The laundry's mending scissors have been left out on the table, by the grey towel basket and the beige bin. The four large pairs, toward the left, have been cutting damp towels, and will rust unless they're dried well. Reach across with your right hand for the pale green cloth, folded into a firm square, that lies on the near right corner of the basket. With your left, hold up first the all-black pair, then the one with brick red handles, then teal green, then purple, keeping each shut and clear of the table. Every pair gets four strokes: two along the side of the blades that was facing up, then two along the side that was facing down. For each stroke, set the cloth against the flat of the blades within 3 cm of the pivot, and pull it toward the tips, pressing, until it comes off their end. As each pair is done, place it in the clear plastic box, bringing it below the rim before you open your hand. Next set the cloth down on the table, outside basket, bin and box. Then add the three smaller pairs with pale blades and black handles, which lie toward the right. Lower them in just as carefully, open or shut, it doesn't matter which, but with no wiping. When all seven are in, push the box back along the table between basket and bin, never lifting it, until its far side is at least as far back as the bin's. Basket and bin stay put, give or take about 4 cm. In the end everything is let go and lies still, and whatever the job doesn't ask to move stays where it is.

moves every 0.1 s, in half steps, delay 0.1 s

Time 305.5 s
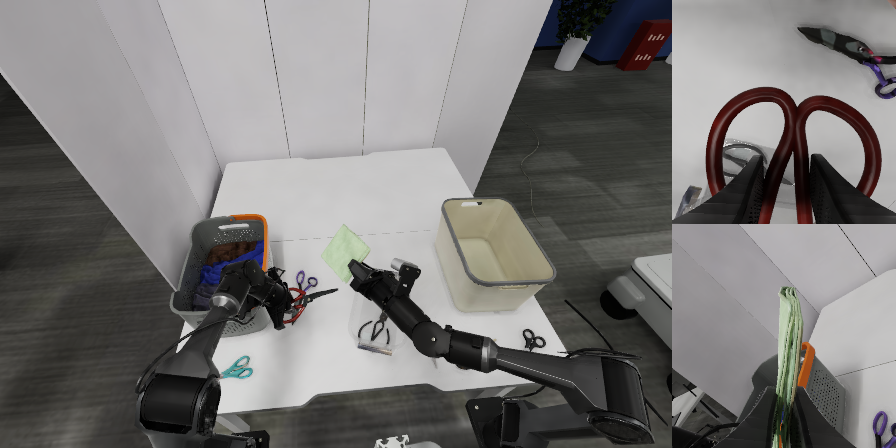C546 R504643351441508581559572536007 L465688349532593517475491596026

R471528483 L502478500504482490490
R474528491 L502478502504482492490
R474528493 L502480502504482492490
R476524491 L502480502506484492490
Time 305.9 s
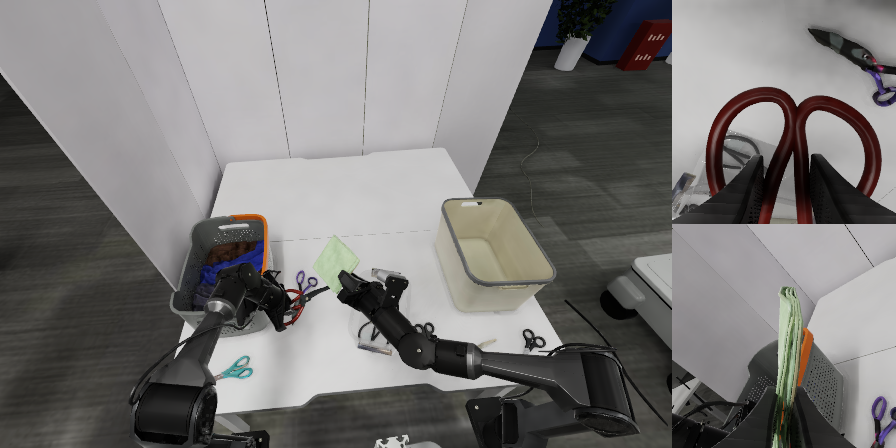C546 R499648349442511581561572534007 L464687347534592519466494594026

R480516493 L502480504506488492490
R484512495 L502480506506490492490
R486510495 L504480506506490494490
R486510495 L504482504506490494490
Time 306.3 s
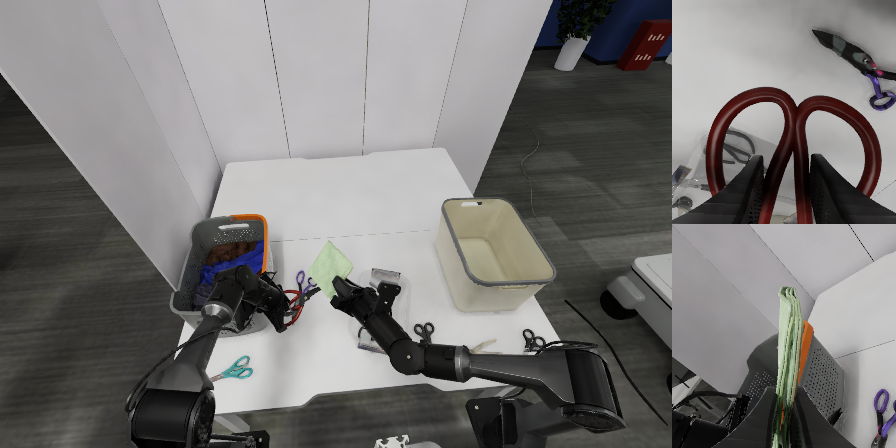C546 R497651348442511581561572534007 L464686347535592520461495592026

R486510495 L502482504506490494490
R486508495 L502482506506492494490
R490504496 L504482508506494494490
R494500498 L504484508506496496490
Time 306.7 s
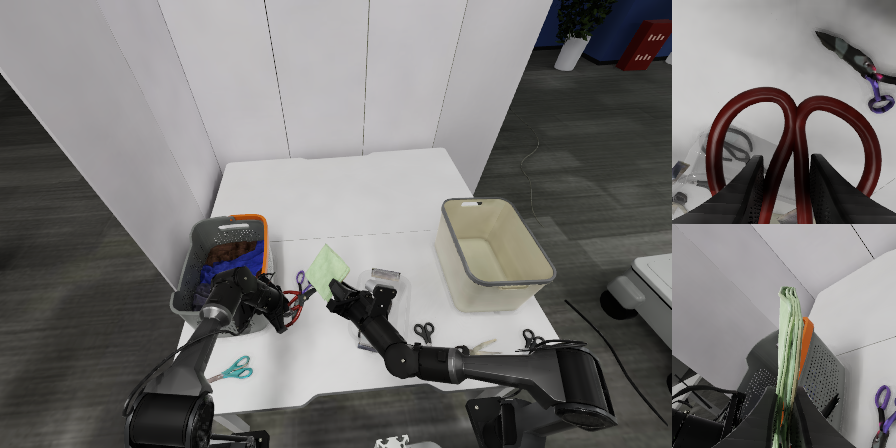C546 R495653347442511581561572534007 L464686346535591521458496591026

L504484508508496496490
R498498498 L504484508508498496490
L504486508506498498490
L502492506
